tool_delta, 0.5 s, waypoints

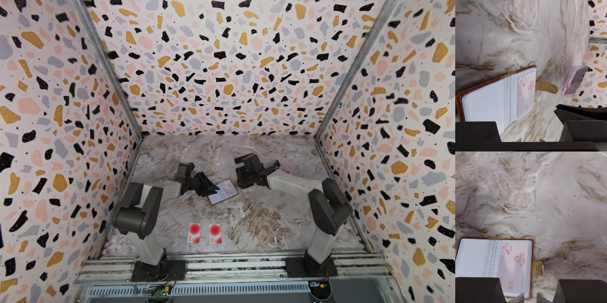R 86 816 487, -42 77 49, 86 15 49, 15. L -33 810 451, 74 57 36, 48 -82 32, 22. Camera 883, 2 75 66, 100 -3 0

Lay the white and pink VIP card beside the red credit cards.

R485506534500503498501 L519479514498507502500
